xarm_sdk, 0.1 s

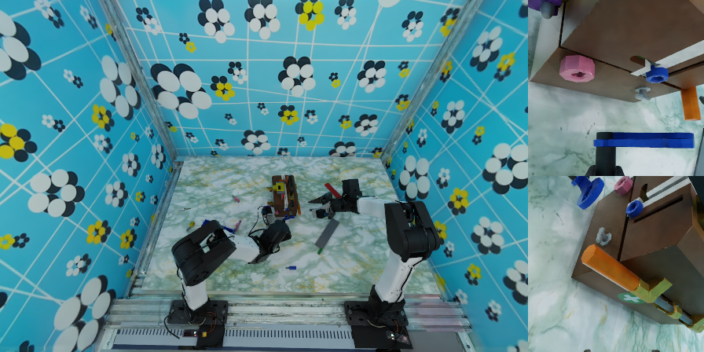R 393 -130 70, 27 82 -50, 66 22 72, 34. L 308 -3 45, 72 -40 -57, 3 -80 60, 11. Camera -118 69 883, 64 1 -77, 1 -100 -1
right.set_servo_cartesian([392.9, -130.1, 69.5, 124.8, -29.0, 143.3])
right.set_gripper_position(313)
left.set_servo_cartesian([308.3, -3.4, 45.1, 133.6, -34.2, 32.7])
left.set_gripper_position(105)

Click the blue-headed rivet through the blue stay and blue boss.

right.set_servo_cartesian([385.8, -126.8, 59.3, 124.2, -31.1, 145.2])
right.set_gripper_position(326)
left.set_servo_cartesian([317.4, -0.7, 35.2, 134.4, -34.2, 32.4])
left.set_gripper_position(0)
